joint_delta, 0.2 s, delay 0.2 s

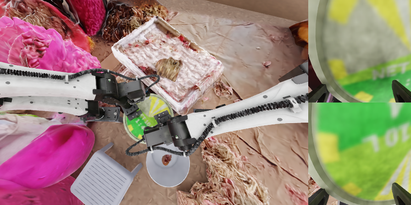R joints 108 93 51 -45 10 -8, -57 -40 377, 14 12 -98, 89 43 18, 94. L joints -76 70 33 -46 6 -19, 29 121 376, -8 -14 -99, -83 -54 14, 94. Camera -82 1 896, 27 2 -96, 3 -100 -2

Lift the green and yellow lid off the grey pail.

R472534462637543464500 L524516445615581592500
